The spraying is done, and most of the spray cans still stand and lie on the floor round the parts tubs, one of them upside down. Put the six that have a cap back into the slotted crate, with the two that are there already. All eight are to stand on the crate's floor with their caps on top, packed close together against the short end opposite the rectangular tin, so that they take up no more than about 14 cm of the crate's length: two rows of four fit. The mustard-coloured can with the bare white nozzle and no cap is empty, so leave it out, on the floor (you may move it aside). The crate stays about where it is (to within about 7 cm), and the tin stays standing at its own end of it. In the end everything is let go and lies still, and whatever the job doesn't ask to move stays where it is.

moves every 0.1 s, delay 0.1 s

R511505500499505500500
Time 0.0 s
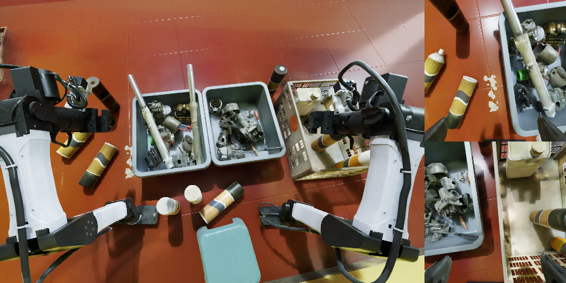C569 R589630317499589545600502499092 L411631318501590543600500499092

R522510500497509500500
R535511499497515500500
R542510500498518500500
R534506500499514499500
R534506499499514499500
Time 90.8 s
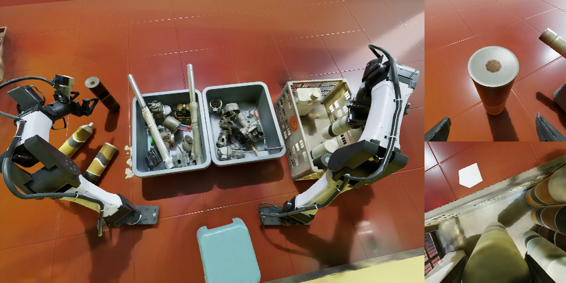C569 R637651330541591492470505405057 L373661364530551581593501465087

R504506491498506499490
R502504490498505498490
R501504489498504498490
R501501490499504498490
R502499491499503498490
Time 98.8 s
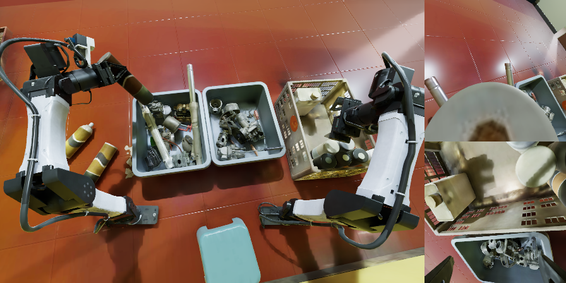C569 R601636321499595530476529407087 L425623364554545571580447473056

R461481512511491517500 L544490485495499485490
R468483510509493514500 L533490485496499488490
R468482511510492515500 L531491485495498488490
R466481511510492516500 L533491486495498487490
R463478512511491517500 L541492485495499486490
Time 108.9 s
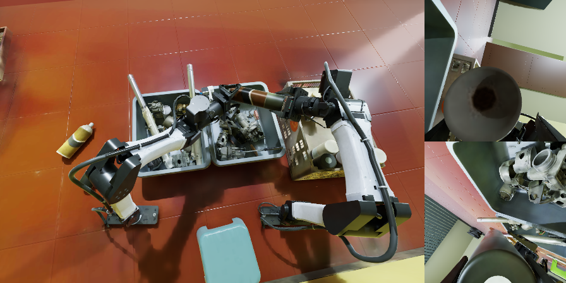C569 R557638342444565551477548415056 L526640350579506561491403521087

R511482501503503499490 L456511473500502507500
R520472502505505497490 L454514475500503510500
R527460504508506495490 L454520476500504513500
R525459508511505495490 L467521481500504511500
R531463504509506492490 L468522482501505513500
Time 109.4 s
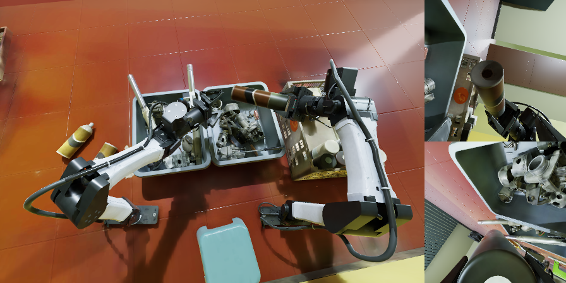C569 R561635341447567552476547415056 L510638341578509561496402519087

R537469499505508490490 L464527481500506516500
R546468499505510487490 L456527479501506518500
R536471502507507490490 L469520482502506513500
R536472500506507489490 L471520482503507513500
R539474496503508488490 L468527482501508516500
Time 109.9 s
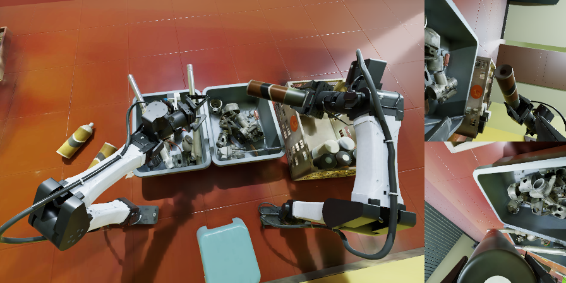C569 R573629340459572556474549417056 L497639337579518559510402517087

R548471494503510485490 L460529481501507518500
R538473497505507488490 L472521484502507514500
R538475496505507487490 L474517484504508513500
R540476493503508486490 L471517485504508515500
R548475490502509484490 L464512486506508516500
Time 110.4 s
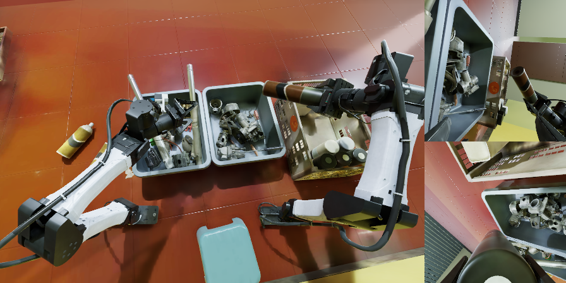C569 R585625338473578556473550418056 L484642333577531555527405516087

R538477493503507487490 L476505488507508511500
R539478492502507486490 L476502488508509511500
R542480490500508485490 L471506486506509513500
R549479488500510483490 L465508486506508515500
R552481487499511482490 L463505485509510516500
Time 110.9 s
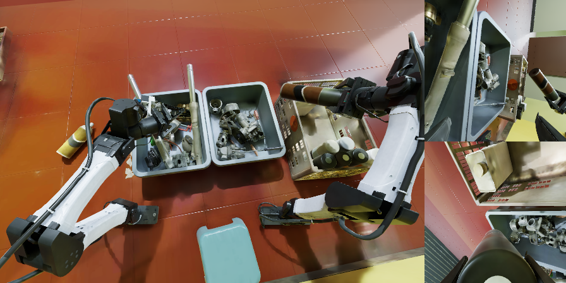C569 R600621335489583554473550418056 L471646329573544552543411514087

R552485485497510481490 L462505485510511517500
R548488486496509482490 L465505486510511516500
R545493487494509482490 L466507487510512516500
R542497487493509483490 L465510486509512516500
R540499487492508483490 L465511487508512516500
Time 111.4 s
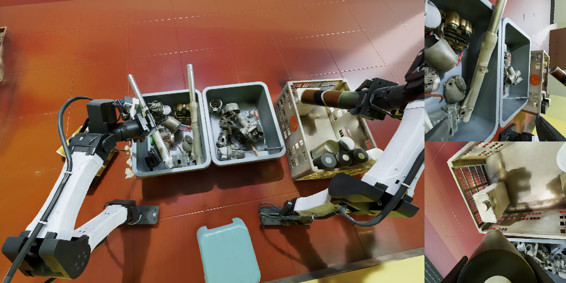C569 R616622332510588546475547416056 L453649324565558548563423508087

R538501488491508483490 L465511487508512516500
R536502491490507483490 L463511487508512516500
R534503492490507484490 L462514488507512516500
R534504494489507484490 L462515487507512516500
R533504496489508484490 L462516487507513516500
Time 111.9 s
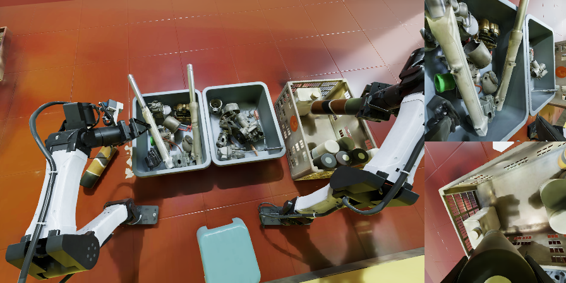C569 R625629331523592533476538411056 L438652319557567547576435500087

R533503497489508483490 L462516486507513516500
R532503496489508483490 L461518486506513517500
R531502496490508484490 L461519485505513517500
R532502497490509483490 L460519485504513517500
R526496497493507486490 L474515488503511512500
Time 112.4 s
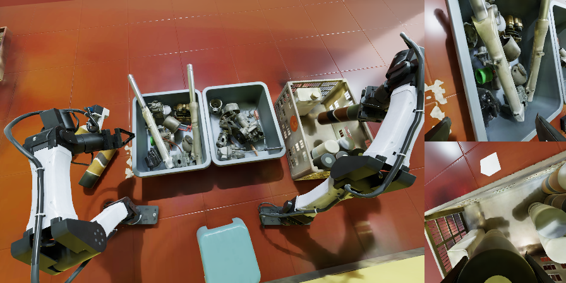C569 R635639331536593512474522406057 L419657314546576546588453489087

R525496496493507485490 L474516488503511511500
R526496495492508485490 L471517485502510511500
R529500494490508484490 L464520483501510512500
R525497495492507486490 L476516487501509509500
R524499489491508487490 L478519486500510508500
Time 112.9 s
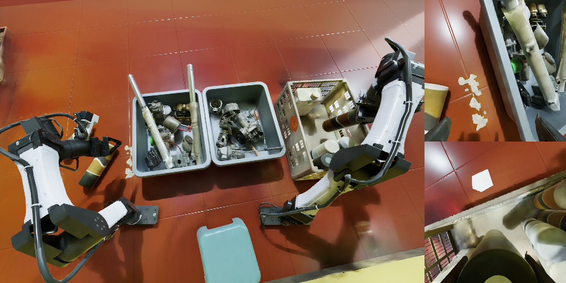C569 R641645332543590500473513405057 L407661311537581546593468481087

R524499485490508487490 L476523483500510508500
R526503481488509487490 L470529480499510509500
R523502482490508489490 L482525482498509506500
R518502482491507491490 L483528484499509506500
R514501482492506492490 L479533485499509507500
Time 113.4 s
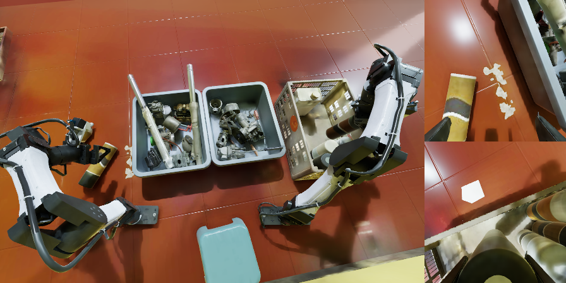C569 R645650330548587488469504405057 L395665307529584545595482474087

R513501481493505492490 L475539483498509507500
R513497484494505492490 L483544486497509505500
R514490487497504492490 L492543489497508503500
R514485489499504491490 L500541491497507500500
R514485489499504492490 L504537490497505498500
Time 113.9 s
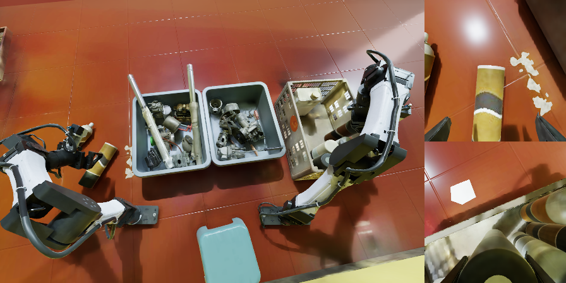C569 R645655328547586482468497405057 L383675306519587546594498466087

R514485489499504492490 L506531490496504497500
R514485489499504491490 L509525493497503496500
R514485489499504491490 L510521496498502496500
R514485489499504492490 L513519497498502496500
R514485489499504492490 L514519498498502495500
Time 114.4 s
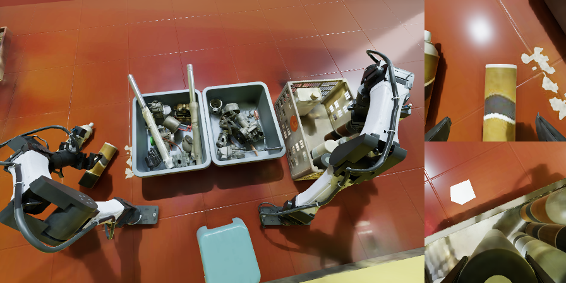C569 R645655328547586482468497405057 L379679308515587547593504463087

R514485489499504492490 L515519499498502495500
R514485489499504492490 L515520498498501494500
R514485489499504492490 L516520496497501494500
R514485489499504492490 L516520493496500493500
R514485489499504492490 L516519491495500492500
